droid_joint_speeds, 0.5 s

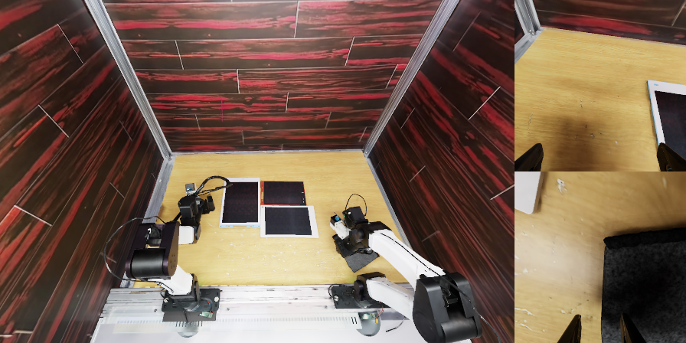R joints 7 63 28 -47 -2 -11, 166 -275 37, 12 5 -99, 33 -94 0, 34. L joints 2 90 23 43 -3 -6, 388 324 88, 90 8 -43, 12 -99 7, 95. Camera -123 62 901, 63 0 -78, -1 -100 -1

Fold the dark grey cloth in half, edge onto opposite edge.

[0.00, 0.04, -0.04, 0.07, 0.00, 0.00, 0.65, 0.00, 0.00, 0.00, 0.00, 0.00, 0.00, 0.00]
